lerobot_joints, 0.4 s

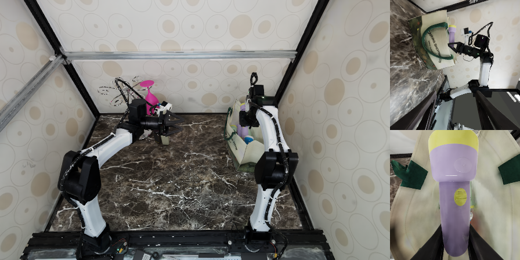R joints -2 116 121 -70 1 1, 472 -325 216, 41 -3 -91, -6 -100 0, 34. L joints -21 109 86 6 68 -65, 403 -6 287, 3 -99 -12, -15 -12 98, 70. Camera -120 -59 878, 64 -2 -77, -1 -100 1
{"right_j1.pos": -2.5, "right_j2.pos": 115.8, "right_j3.pos": 120.5, "right_j4.pos": -70.3, "right_j5.pos": 0.7, "right_j6.pos": 0.6, "right_grip.pos": 36, "left_j1.pos": -21.3, "left_j2.pos": 108.8, "left_j3.pos": 86.0, "left_j4.pos": 6.1, "left_j5.pos": 67.7, "left_j6.pos": -65.4, "left_grip.pos": 74}

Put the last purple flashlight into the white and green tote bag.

{"right_j1.pos": -2.4, "right_j2.pos": 122.2, "right_j3.pos": 116.3, "right_j4.pos": -62.8, "right_j5.pos": -2.7, "right_j6.pos": 2.4, "right_grip.pos": 21, "left_j1.pos": -21.3, "left_j2.pos": 108.8, "left_j3.pos": 86.0, "left_j4.pos": 6.1, "left_j5.pos": 67.7, "left_j6.pos": -65.4, "left_grip.pos": 74}
